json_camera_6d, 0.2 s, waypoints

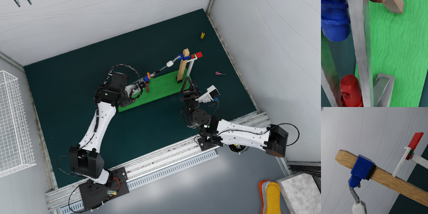R 127 -109 866, -5 -98 21, 48 16 86, 58. L -166 -68 1004, 10 -15 98, 44 89 9, 63. Camera 1093, 0 -25 -97
{"right": {"position": [0.127, -0.109, 0.866], "rotation": [0.874, -0.146, -0.463, 0.482, 0.158, 0.862], "gripper": 0.058}, "left": {"position": [-0.166, -0.068, 1.004], "rotation": [0.892, -0.425, -0.155, 0.441, 0.893, 0.092], "gripper": 0.063}}

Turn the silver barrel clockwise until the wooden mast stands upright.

{"right": {"position": [0.126, -0.109, 0.866], "rotation": [0.875, -0.145, -0.462, 0.482, 0.157, 0.862], "gripper": 0.058}, "left": {"position": [-0.168, -0.083, 1.008], "rotation": [0.861, -0.475, -0.183, 0.508, 0.773, 0.381], "gripper": 0.064}}
